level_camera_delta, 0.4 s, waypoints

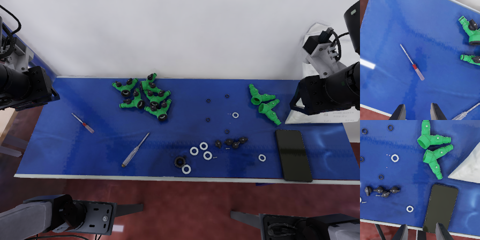R 266 344 202, -4 96 27, 99 0 14, 32. L -344 353 236, -10 94 32, 94 -1 33, 29. Camera 549, -3 90 43, 100 4 0

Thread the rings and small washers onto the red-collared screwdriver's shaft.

R393627515472482494499 L494618503489440496499
